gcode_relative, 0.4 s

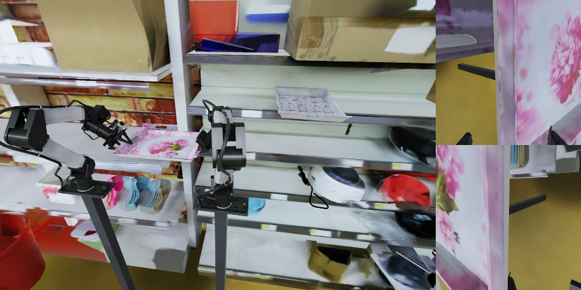R 154 -176 351, 13 61 -78, -4 -78 -62, 3. L 176 187 334, 20 -71 -68, -4 -70 71, 57. Camera -628 -389 855, 85 14 -50, 16 -99 0

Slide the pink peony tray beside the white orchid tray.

T1 G91 G1 X0.2 Y0.9 Z0.8 A0.4 B0.0 C0.1 S0.0
T2 G91 G1 X-0.2 Y0.0 Z-0.4 A-0.3 B-0.3 C0.3 S0.0
